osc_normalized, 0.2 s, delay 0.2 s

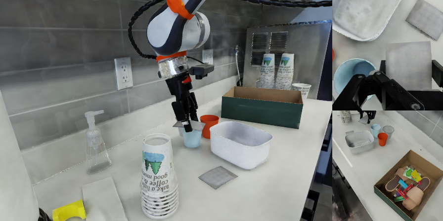R 507 108 115, -29 -11 -95, -47 88 4, 63. Camera 84 534 373, 75 -58 -32, -62 -79 -4

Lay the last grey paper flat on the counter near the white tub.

[-0.017, 0.058, -0.237, -0.025, 0.017, -0.128, -0.13]
